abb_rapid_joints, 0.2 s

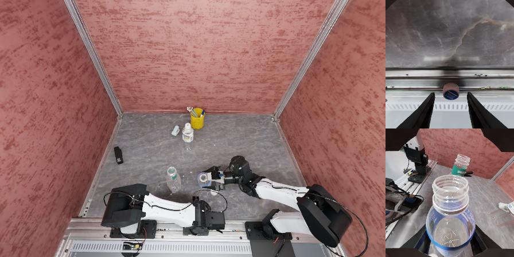R joints 37 76 25 23 -47 -38, 187 -14 128, 5 94 -34, 96 5 26, 58. L joints -88 97 57 -50 0 -90, 2 28 26, -1 1 -100, 0 -100 -1, 55. Camera -118 51 875, 64 -1 -77, 1 -100 2
T_ROB_R: MoveAbsJ [36.5,75.8,24.6,22.9,-47.4,-37.5], vmax, fine, tool0;
T_ROB_R: g_MoveTo 58.4;
T_ROB_L: MoveAbsJ [-88.1,96.6,56.9,-50.3,0.3,-89.8], vmax, fine, tool0;
T_ROB_L: g_MoveTo 55.3;

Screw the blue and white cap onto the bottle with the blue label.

T_ROB_R: MoveAbsJ [36.2,76.2,24.4,21.2,-45.9,-37.8], vmax, fine, tool0;
T_ROB_R: g_MoveTo 19.8;
T_ROB_L: MoveAbsJ [-88.5,97.4,55.1,-47.1,0.2,-90.2], vmax, fine, tool0;
T_ROB_L: g_MoveTo 54.3;
